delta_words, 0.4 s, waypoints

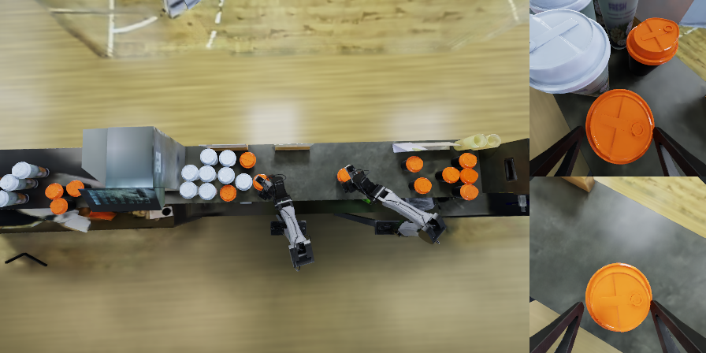R 471 1299 95, -25 88 41, 85 0 52, 92. L -8 1300 62, -53 76 38, 59 1 80, 91. Camera 1398, 0 100 8, 100 0 0

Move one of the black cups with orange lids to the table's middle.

R left 4 down 13 away 10 tipaway 0 L left 9 down 12 away 9 tipaway 0 open 1
